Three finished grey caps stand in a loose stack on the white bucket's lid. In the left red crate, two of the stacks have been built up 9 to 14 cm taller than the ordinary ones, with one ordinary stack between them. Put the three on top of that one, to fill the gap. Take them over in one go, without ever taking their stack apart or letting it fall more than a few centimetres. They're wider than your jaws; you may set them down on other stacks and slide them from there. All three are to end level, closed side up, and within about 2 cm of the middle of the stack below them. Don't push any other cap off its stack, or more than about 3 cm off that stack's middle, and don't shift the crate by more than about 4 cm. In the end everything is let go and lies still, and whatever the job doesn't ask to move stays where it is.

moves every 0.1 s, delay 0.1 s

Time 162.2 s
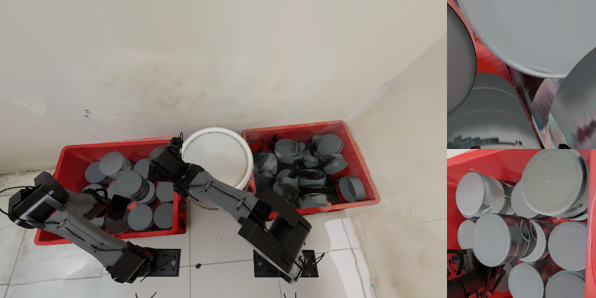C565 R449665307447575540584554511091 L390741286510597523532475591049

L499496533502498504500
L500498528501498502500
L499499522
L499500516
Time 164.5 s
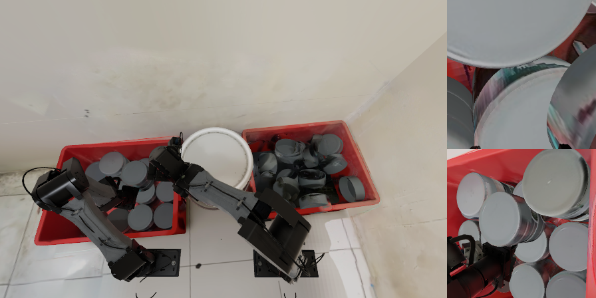C565 R449665307446574540583554511091 L397740297495596528517473595049

L506493506500479504500
L497493511501486503500
L493494515501492502500
L492495521501495502500
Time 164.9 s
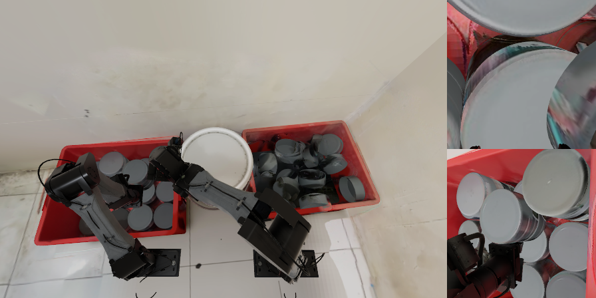C565 R449665307446575540583554511091 L401740298488596525501475597049

L495498524500497502500
L497500522
L497501521
L498502519
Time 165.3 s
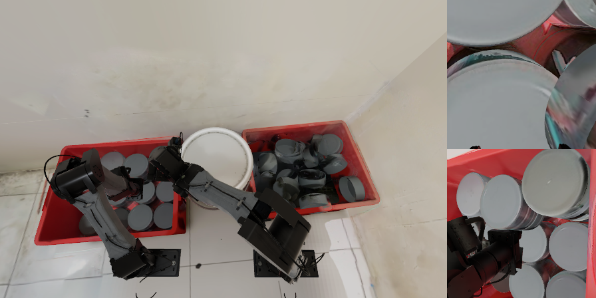C565 R449665307446575540583554511091 L400740306486596526499474597049

L498502516
L498501515
L498501511
L498502508
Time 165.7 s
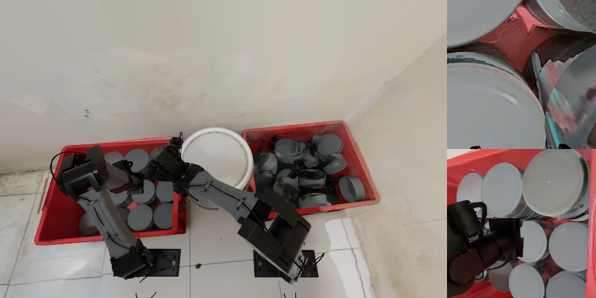C565 R449665307446575540583554511091 L400740313486596526499474597049

L498502503
L498502499
L497493492500500501500
L495484486501501501500
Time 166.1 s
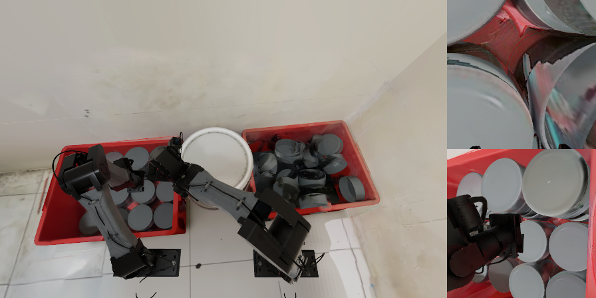C565 R449665307446575540583554511091 L399740315486596526498474596049

L497474476
L497464472
L496450473
L498441471501502501500
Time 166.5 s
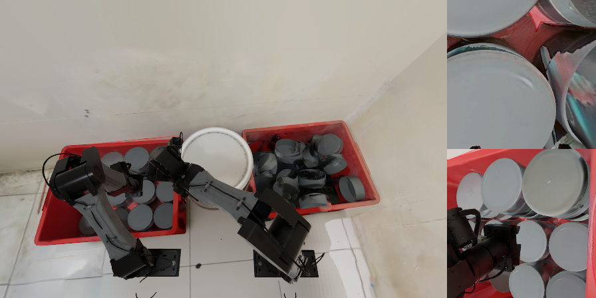C565 R449665307446575540583554511091 L400733307486596525497474597049

L500435475500502501514
L500434480501502501514
L498434487502502502524
L497434489502501502518
